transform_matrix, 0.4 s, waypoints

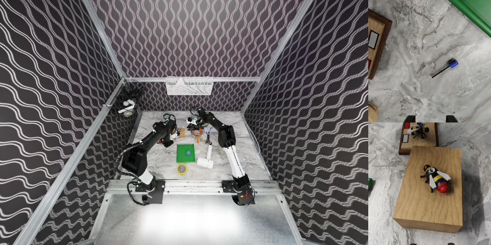R 453 29 77, -14 83 -54, 99 15 -3, 26. L 269 204 120, 6 11 -99, -79 -61 -11, 27. Camera -126 58 887, 63 1 -78, 1 -100 -1
right matrix: -0.053 0.988 -0.144 0.453 0.537 0.150 0.830 0.029 0.842 -0.033 -0.538 0.077; gripper: 0.026
left matrix: 0.615 -0.786 0.061 0.269 -0.787 -0.607 0.108 0.204 -0.048 -0.114 -0.992 0.120; gripper: 0.027

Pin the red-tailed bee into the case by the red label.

right matrix: -0.083 0.986 -0.147 0.456 0.491 0.169 0.855 0.037 0.867 -0.001 -0.498 0.089
left matrix: 0.436 -0.897 -0.069 0.260 -0.868 -0.439 0.232 0.183 -0.238 -0.041 -0.970 0.097
